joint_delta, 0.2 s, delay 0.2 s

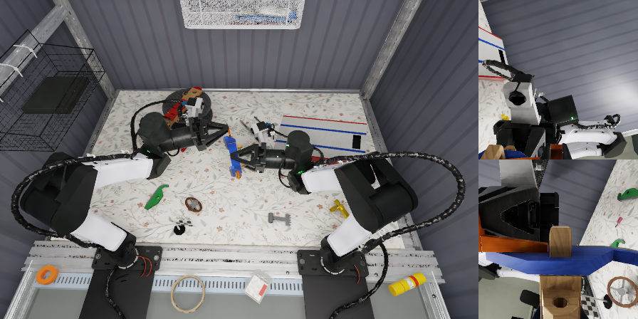R joints 28 89 29 60 -60 72, 244 -14 194, 4 100 -1, 30 -2 -95, 22. L joints -26 86 39 55 51 -80, 291 15 264, 22 -97 9, -29 2 96, 9. Camera -189 -47 818, 56 3 -83, 3 -100 -1

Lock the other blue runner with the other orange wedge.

R500500500500500500478 L501504503501502500491
